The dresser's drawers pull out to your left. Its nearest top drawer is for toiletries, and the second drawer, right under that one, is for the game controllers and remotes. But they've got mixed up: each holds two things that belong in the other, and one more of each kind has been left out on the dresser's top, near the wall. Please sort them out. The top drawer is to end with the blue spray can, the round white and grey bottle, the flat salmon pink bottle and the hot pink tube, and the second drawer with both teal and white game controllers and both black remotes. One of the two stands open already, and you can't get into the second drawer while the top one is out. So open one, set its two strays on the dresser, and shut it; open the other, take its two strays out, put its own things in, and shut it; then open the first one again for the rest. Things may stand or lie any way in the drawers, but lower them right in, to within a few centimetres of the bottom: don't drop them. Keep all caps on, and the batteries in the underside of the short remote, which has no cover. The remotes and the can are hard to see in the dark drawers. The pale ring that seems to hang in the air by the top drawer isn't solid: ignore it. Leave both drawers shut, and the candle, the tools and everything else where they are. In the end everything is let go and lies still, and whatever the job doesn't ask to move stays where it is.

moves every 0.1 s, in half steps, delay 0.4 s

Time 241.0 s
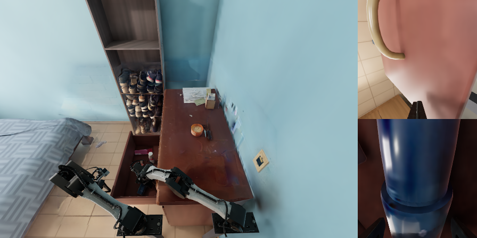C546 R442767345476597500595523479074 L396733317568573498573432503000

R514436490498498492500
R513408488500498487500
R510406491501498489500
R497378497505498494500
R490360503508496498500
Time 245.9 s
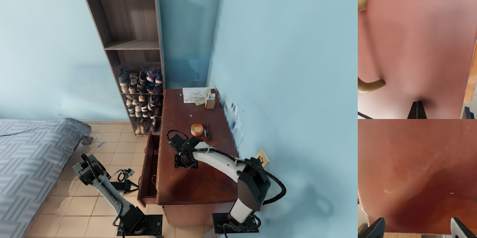C546 R516684343499599516600501502074 L444735322594533507534406497000

R606468477505494494500 L601464468476498474500
R586472479505494496500 L589464470476500474500
R582472474506492498500 L584464467474498474500
R585474471504490499500 L578466469474498474500
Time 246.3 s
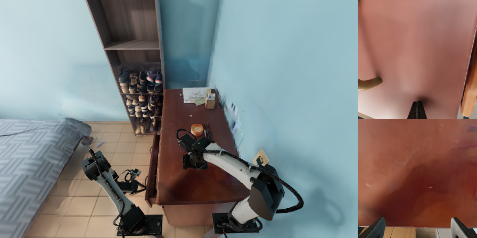C546 R528682341501599516600498505074 L455734321595530505531405497000

R599472469502490499500 L578466469474496476500
R575474472501492502500 L570466469474498476500
R570476469501490504500 L568466468475498478500
R574478468501488504500 L564468469475496478500
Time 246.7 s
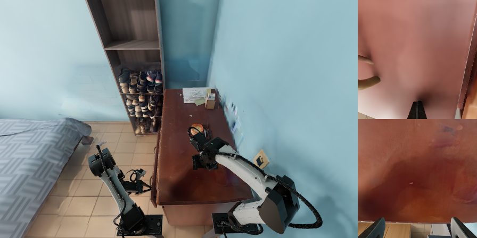C546 R540678340502598518600497507074 L463734321596529503529404497000

R588474466501488504500 L564468469477496478500
R566476468503488503500 L557468468477496478500
R562478469503486503500 L556468469477496480500
R565478473505488503500 L556468469475496480500
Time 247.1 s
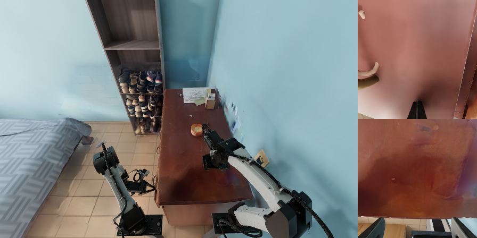C546 R552674338501598519600497509074 L468734321596528503528404498000

R580472474507492504500 L557470468475498480500
R557474475509490503500 L553470468475498480500
R553472480511496503500 L556460465470494476500
R557468487513506502500 L564450462466490468500
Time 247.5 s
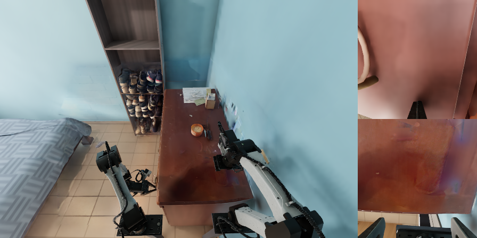C546 R567671337502598519599496510074 L471733321596527503527404497000

R565464493515514502500 L572444460463490465500
R543466496515510502500 L570444461462490463500
R512474497513500502500 L568444461461490466500
R496480495511496503500 L548456465467492474500
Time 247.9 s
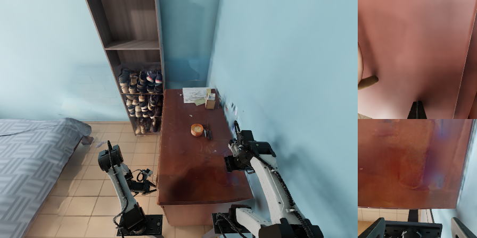C546 R577670335502598519600496508074 L472733321596527502527404498000

R493482496511498503500 L534466467473494479500
R493482496511500503500 L528472469478496483500
R493482496511500503500 L519476472481496485500
R494484495509500502500 L512480471482498489500
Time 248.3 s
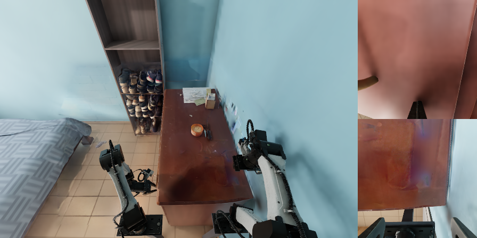C546 R583668335504598522600495504074 L473733321596527502527404497000

R497488497506500500500 L507484473485498490500
R499494498 L504486472485500492500
L499490475488500493500
L496492478490502495500
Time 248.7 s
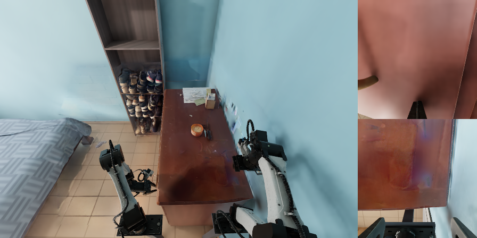C546 R582666334503597525600496504074 L473733321596527502527404497000

L496494478493502496500
L498494478493504496500
L501492481494502493500
L505490482494502493500
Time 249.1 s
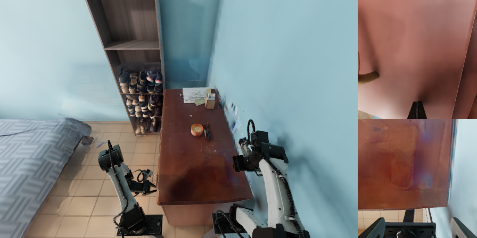C546 R582665334502597526600496504074 L472733320596527502527404500000

L509488481493502492500
L509488481491500492500
L509488481491500492500
L509488481491500492500
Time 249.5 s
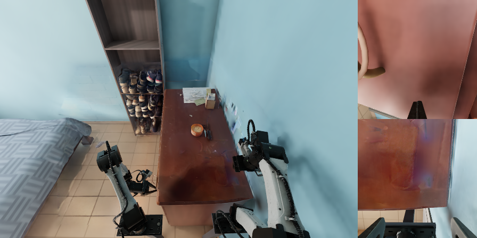C546 R582665334502597526600496504074 L471734320596529501529404499000

L509490483491500492500
L509494487494500493500
L507496489494500495500
L505500490
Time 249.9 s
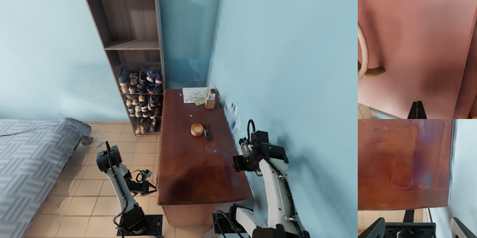C546 R582665334502597526600496504074 L471734320596528501528404499000

L506502492
L504502493
L505502494
hold
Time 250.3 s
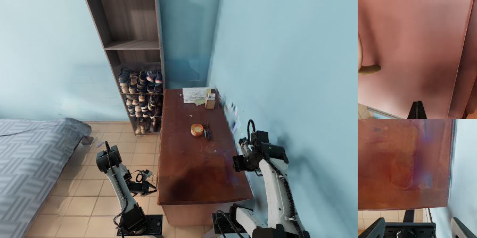C546 R582665334502597526600496504074 L471732319596527500527404500000

hold
hold
hold
L493490490499506498500
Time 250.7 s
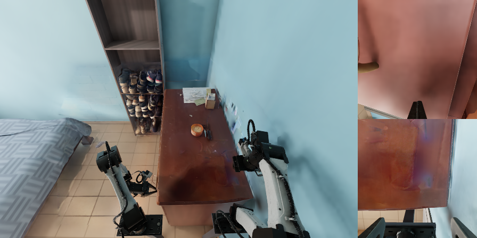C546 R582665334502597526600496504074 L472733318597526500526403501000

L483480478497512497500
L458466477496512495540
L441460482496510495540
L432458489496510495540
L453466491499510496521
L462474497500508500512
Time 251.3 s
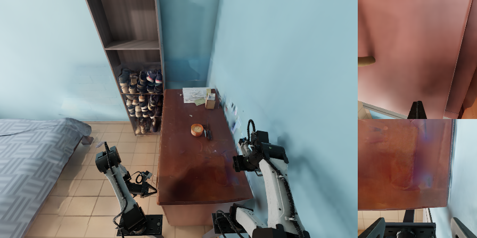C546 R582665334502597526600496504074 L469730315597523497523403504029

L465480502502504501500
L460486512506500505500
L458488514506500507500
L466488512506500505500
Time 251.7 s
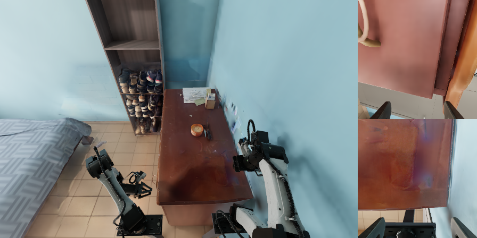C546 R582665334502597526600496504074 L462727314598521496521402505061

L470488511506502505500
L472488510506500505500
L472490510506500507500
L470490511504500507500
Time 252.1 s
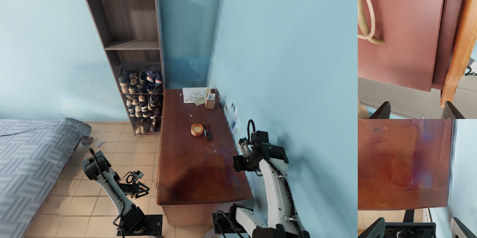C546 R582665334502597526600496504074 L457726315598522498522403505061

L474490512504500507500
L478490511504502505500
L484490509504502505500
L486490508504502505500
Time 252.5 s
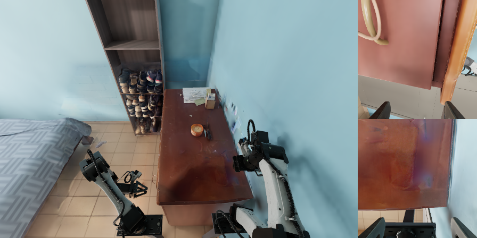C546 R582665334502597526600496504074 L455726316597523500523403504061

L485490506504502505500
L485490506504502505500
L488490508504502505500
L490492507506502505500
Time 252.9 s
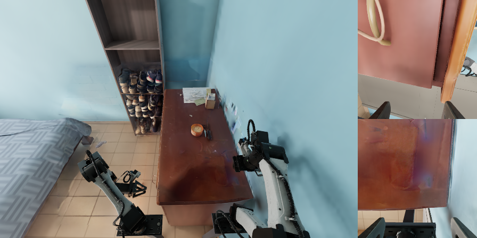C546 R582665334502597526600496504074 L454726316597523500523403504061

L493494504
hold
hold
hold
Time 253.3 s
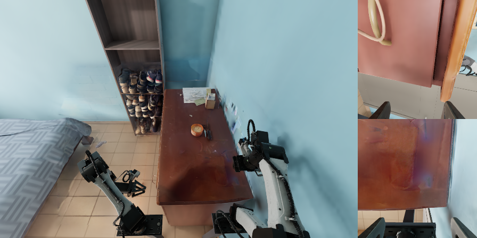C546 R582665334502597526600496504074 L452725317597525500525403503061

hold
hold
hold
hold
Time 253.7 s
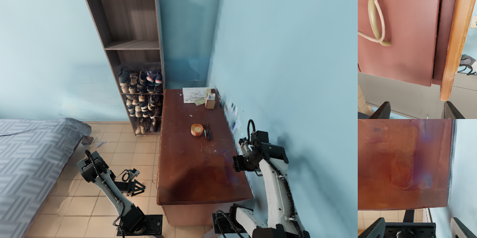C546 R582665334502597526600496504074 L452725317597525499525403502061

hold
hold
hold
hold
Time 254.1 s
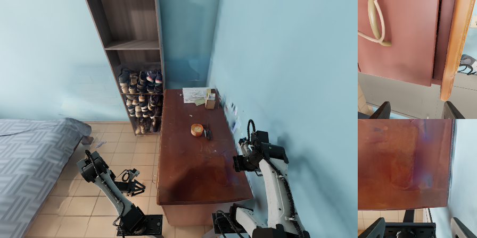C546 R582665334502597526600496504074 L452725317597525499525403502061

hold
hold
hold
hold
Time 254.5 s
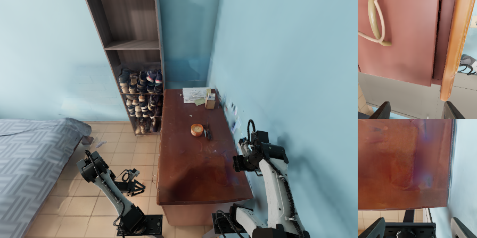C546 R582665334502597526600496504074 L452725317597525499525403502061

done
